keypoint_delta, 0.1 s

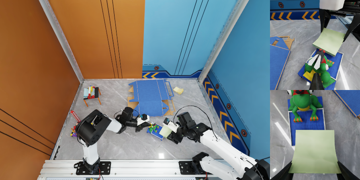R 226 808 319, -37 89 28, 58 -1 81, 74. L 87 806 375, 95 32 0, -1 3 -100, 0. Camera 875, -1 76 65, 100 1 0

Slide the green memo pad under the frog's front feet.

R496502499497495493479497494 L497506498498505500498506500
